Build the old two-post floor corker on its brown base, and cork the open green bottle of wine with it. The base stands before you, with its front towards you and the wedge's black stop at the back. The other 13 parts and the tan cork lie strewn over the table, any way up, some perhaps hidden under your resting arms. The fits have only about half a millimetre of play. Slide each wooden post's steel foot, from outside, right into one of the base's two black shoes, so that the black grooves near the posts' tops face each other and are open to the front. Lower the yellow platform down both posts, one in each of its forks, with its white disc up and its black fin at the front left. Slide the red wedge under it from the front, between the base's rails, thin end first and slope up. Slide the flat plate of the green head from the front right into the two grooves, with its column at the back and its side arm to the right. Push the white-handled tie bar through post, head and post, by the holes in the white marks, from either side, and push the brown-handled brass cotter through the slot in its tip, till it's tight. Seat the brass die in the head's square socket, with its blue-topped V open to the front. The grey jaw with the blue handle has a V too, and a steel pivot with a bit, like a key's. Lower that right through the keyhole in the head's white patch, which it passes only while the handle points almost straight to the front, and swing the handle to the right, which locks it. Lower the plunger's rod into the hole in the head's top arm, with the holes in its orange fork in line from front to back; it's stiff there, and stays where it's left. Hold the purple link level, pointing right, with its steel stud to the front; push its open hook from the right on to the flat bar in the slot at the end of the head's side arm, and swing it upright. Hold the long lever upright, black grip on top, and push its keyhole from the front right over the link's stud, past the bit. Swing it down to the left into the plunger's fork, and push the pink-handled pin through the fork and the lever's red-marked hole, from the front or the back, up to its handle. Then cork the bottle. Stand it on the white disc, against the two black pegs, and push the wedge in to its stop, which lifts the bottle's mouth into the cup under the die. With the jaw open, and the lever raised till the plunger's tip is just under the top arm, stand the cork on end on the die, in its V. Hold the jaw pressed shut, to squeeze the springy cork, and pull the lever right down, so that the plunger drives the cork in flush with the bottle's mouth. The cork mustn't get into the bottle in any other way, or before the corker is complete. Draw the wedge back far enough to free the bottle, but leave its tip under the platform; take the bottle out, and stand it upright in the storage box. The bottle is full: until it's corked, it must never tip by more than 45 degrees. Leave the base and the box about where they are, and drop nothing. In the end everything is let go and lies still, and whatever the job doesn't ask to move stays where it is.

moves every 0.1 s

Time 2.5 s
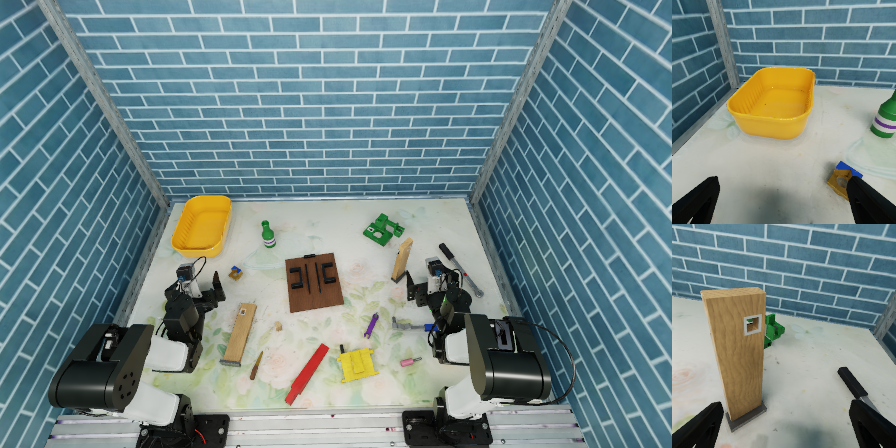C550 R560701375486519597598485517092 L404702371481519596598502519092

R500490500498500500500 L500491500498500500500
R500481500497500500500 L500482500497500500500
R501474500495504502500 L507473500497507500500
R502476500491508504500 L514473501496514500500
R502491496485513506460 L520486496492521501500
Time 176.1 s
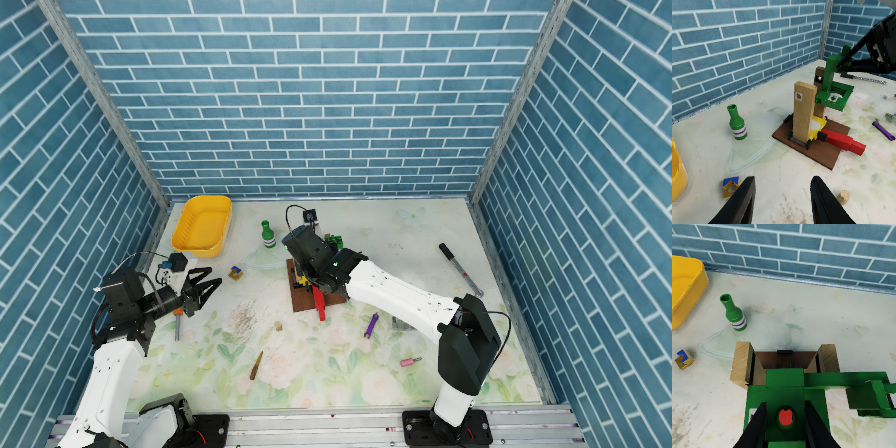C550 R483675373484562577597498522024 L427673353568526569571500430041

R502497494502503504490
R501497494501502503490
R501497494501502503490
R501497494501502503490
R502497495501502503490
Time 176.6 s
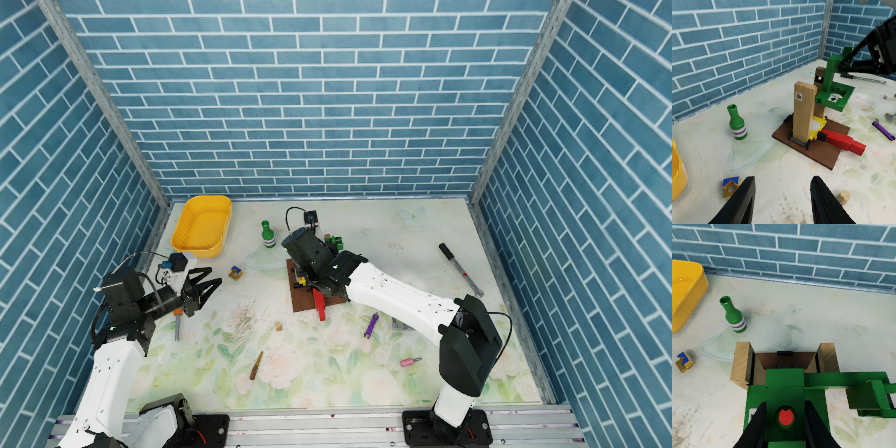C550 R483675373484561578598500521024 L427673353568526569571500430041

R502497496
R501498497
R502499496
R503499495499498497490
R503500495499498497490
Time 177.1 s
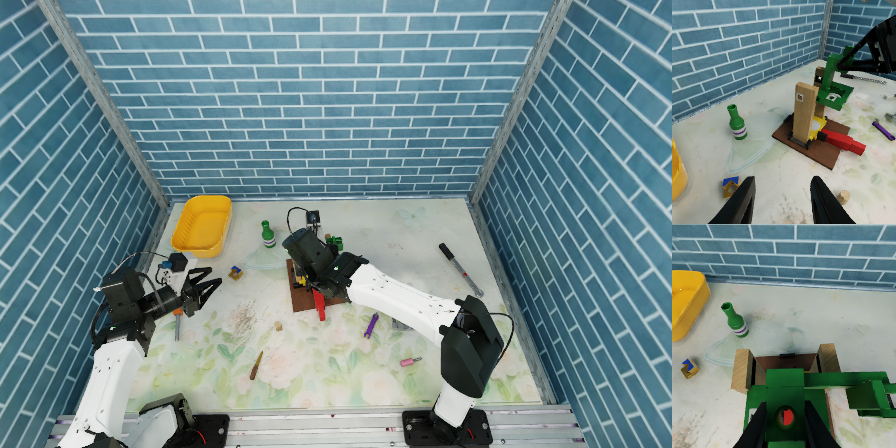C550 R483674373483559579598503518024 L427673353568526569571500430041

R502500496499498497490
R501500497
hold
hold
hold
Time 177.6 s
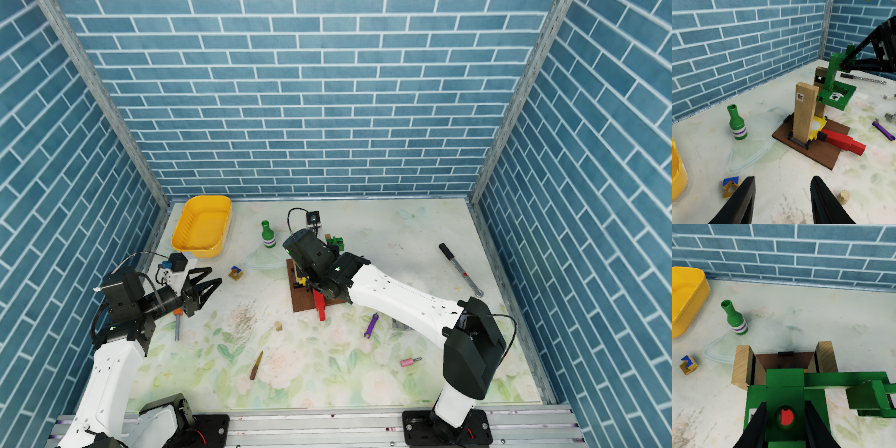C550 R484674372483560578598502519024 L427673353568526569571500430041

hold
hold
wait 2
R499500504499499500490
R499500507499498499490
R499500509
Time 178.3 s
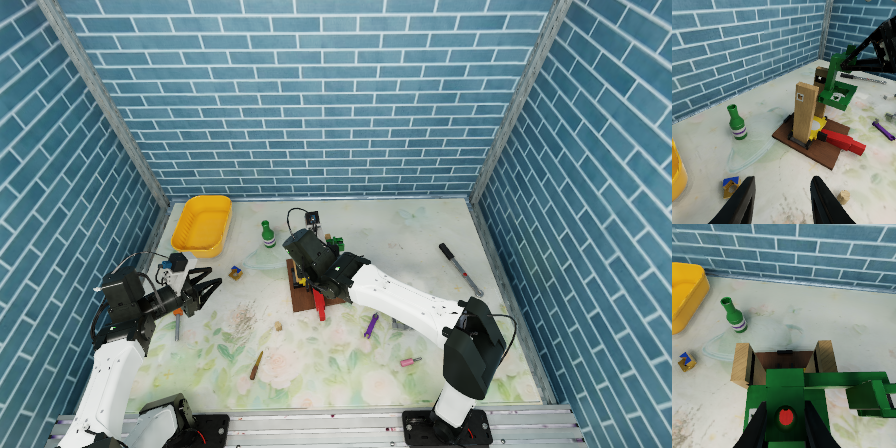C550 R484674372483560578598500521024 L427673353568526569571500430041

R497500510
R498503509
R498505507
R498507507
R498507506
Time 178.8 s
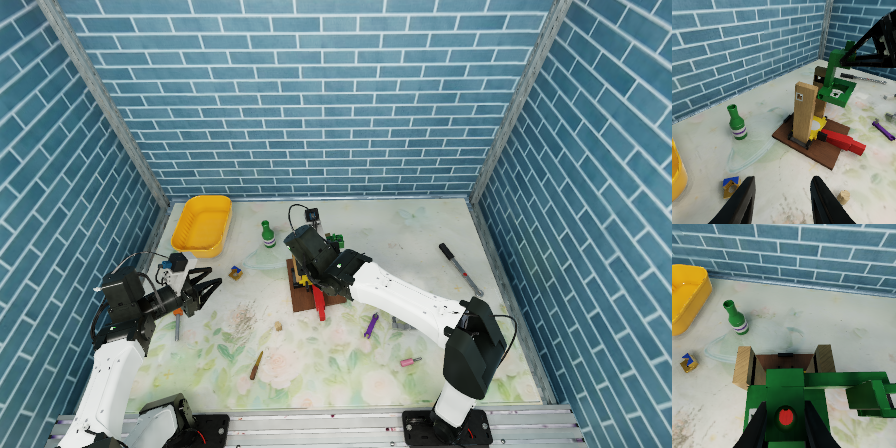C550 R484672373482560578598500522024 L427673353568526569571500430041

R498507506
R498507506
R497507506
R497505505
R498502503
R498498501
